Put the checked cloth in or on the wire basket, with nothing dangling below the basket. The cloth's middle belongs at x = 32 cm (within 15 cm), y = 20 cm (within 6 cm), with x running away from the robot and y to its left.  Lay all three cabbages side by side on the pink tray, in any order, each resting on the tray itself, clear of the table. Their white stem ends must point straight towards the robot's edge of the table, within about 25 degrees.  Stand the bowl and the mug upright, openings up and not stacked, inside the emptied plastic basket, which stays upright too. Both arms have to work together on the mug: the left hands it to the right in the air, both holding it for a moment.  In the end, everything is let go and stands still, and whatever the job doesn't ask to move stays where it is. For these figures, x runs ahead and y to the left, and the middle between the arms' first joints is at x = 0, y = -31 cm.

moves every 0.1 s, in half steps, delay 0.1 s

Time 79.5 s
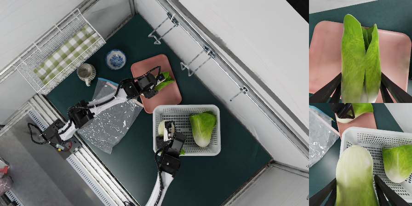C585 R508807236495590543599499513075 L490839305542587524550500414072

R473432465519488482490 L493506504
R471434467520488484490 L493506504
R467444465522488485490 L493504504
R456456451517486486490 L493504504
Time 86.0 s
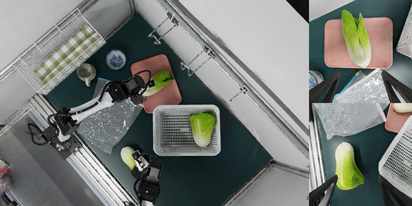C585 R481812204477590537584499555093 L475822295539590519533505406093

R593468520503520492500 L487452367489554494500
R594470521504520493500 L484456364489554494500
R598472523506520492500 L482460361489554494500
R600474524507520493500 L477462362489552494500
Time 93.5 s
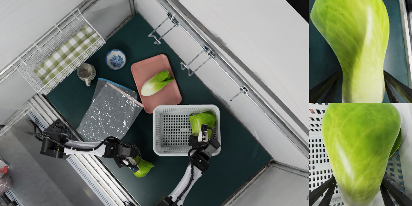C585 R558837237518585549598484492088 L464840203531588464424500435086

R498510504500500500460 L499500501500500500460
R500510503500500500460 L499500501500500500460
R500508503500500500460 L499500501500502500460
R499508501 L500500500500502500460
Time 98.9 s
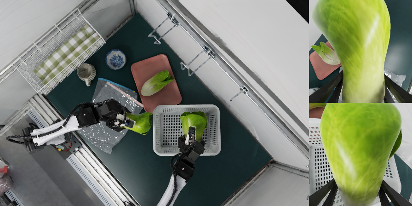C585 R540817235527579555596477486081 L461799257559580491472510404075

R449396463514522495490 L523484574502478493490
R436404453513526496490 L527482590502474493490
R446404463514520495490 L524482579503478492490
R445402464516520496490 L523486580503476492490
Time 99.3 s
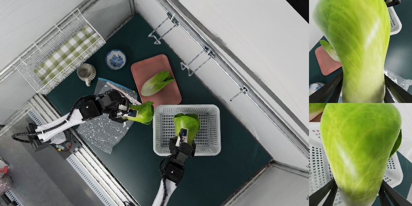C585 R529813232530580552595477480081 L463800268559581496482508402075

R446406460517522498490 L524488584503476492490
R435414451514524498490 L528486600505472490490
R446416457516520496490 L526486586506474492490
R448418456517520498490 L526486586507474490490
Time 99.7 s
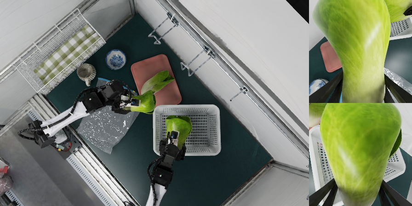C585 R517810229532580551594478475081 L465801278559581500492506401075

R449422455517522498490 L528484591507474490490
R438426449518522499490 L532484607507470490490
R449426457517518498490 L525486594509472492490
R450428456518518499490 L525488591509472492490
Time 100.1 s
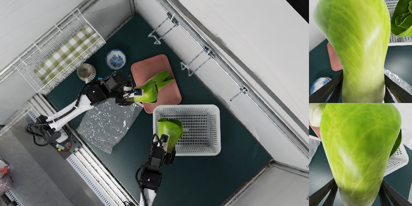C585 R506808224534580550593479470081 L468802290559581506502506400075

R452432455518520499490 L525488591509472492490
R438438449520518501490 L529486607510468490490
R453438456518516499490 L523488594509472492490
R456440456520516501490 L521490595509470492490
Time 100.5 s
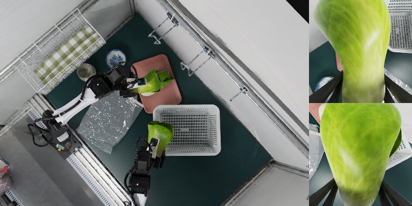C585 R493807220534579550593481467081 L471803301558580512513506401075

R456444456520518501490 L522490597509470492490
R442452450520516501490 L526490607510466490490
R457448458518514502490 L518492593509470492490
R463450458520516503490 L516496592509470492490
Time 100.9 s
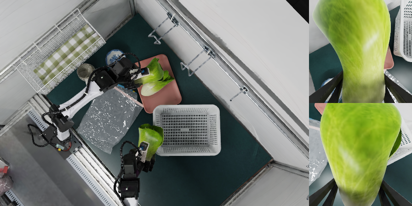C585 R481808216534579551592483466081 L474804312557580519524506403075

R463454458520516503490 L517496594507468490490
R449462452520514503490 L519498602507466490490
R459460459518512502490 L513498587507470490490
R466464458520516503490 L508502572507474493490
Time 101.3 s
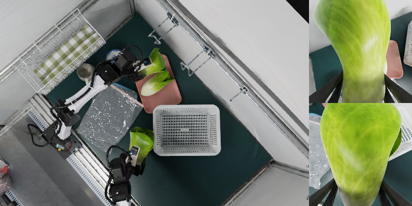C585 R470810211532579552592485465081 L477806323556579526535506407075

R469470458518518505490 L505502561506476495490
R458476452520518506490 L511498564507478493490
R471470461518516505490 L507498557507480493490
R483480461518522508490 L500518541504484499490
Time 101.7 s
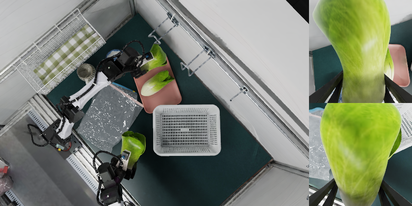C585 R460814205531579552592487464081 L478809329555578529542505409075

R487490460518528510490 L499536528503486503490
R491492462515528510490 L502536523503488503490
R501504466512536510490 L504558519500490506490
R518516472511546512490 L505578511497492508490
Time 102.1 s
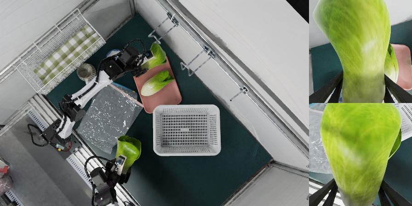C585 R453819200531580551590492457081 L478813330552580530545504411075

R525512480508540509490 L507570513498492507490
R533524480503542506490 L507572510497492508490
R537524484503544506490 L508566512498492507490
R536514488503538503490 L508548512501494504490
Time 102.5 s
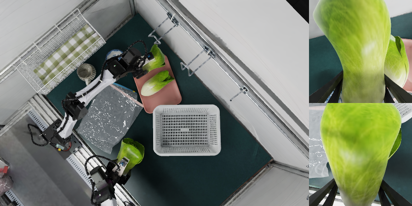C585 R454828197536582544581495442081 L477824330547585526546502411075

R533516488499530499490 L511552509501494504490
R530508494499522496490 L511552506501494504490
R526504495497516494490 L511550506501494504490
R524502496496512493490 L510550507501494504490
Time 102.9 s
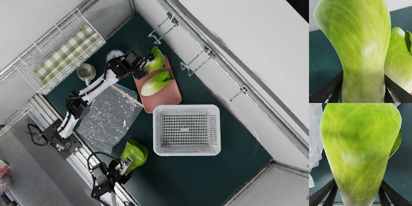C585 R455836195541584535574491433080 L477831329544587523546500411075

R521496499497510494490 L508544509501494504490
R520492501499508493490 L507536510503494503490
R518488505500506494490 L507530510504494502490
R518492505499506493490 L508518512506494500490
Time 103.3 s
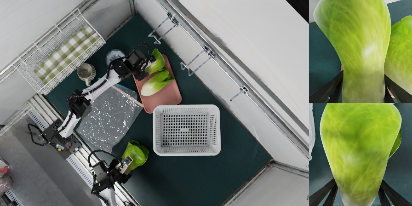C585 R456840194544584531573487432080 L477837329541589521546499411074

R518496502496506493490 L510514510506496500490
R520500501495506491490 L508512512506496500490
R520506501495506491490 L508510512506496500490
R521508499495506494490 L508508512507496499490
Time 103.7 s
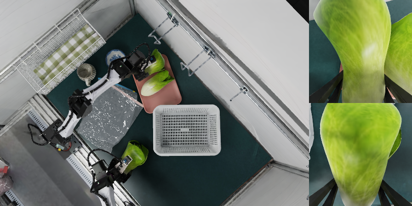C585 R456840195546584529572484433080 L477838328541589520547499411074

R521506499496506496490 L508504512507496499490
R521506499497506497490 L508504512507496499490
R521506499497506497490 L504504507
R523506498497506497490 L501506504
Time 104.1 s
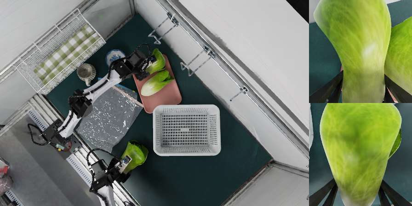C585 R456840195547583529572483433080 L478838330541588523547501412074

R521504499496506498490 L499506501
R521506499496506498490 L497506500
R521506499497506497490 L499504499
R521504499497506497490
